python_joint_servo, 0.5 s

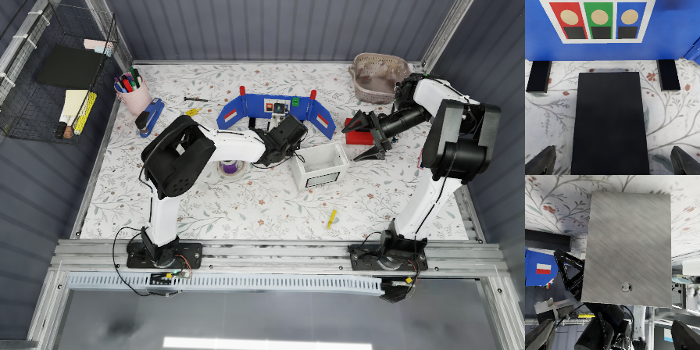R joints -8 109 80 -86 -50 54, 285 -214 131, -16 81 -57, -97 -23 -5, 90. L joints -51 114 70 -11 -30 -36, 361 -8 48, 71 -7 -70, -9 -100 0, 90. Camera -196 23 840, 47 2 -88, 1 -100 -1
right.servo_j([-0.133, 1.904, 1.388, -1.507, -0.879, 0.951])
right.gripper.move(0.090)
left.servo_j([-0.896, 1.986, 1.219, -0.194, -0.526, -0.636])
left.gripper.move(0.090)

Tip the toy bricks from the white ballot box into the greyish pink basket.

right.servo_j([-0.130, 1.918, 1.387, -1.541, -0.883, 0.954])
right.gripper.move(0.091)
left.servo_j([-0.899, 1.952, 1.195, -0.217, -0.544, -0.642])
left.gripper.move(0.091)
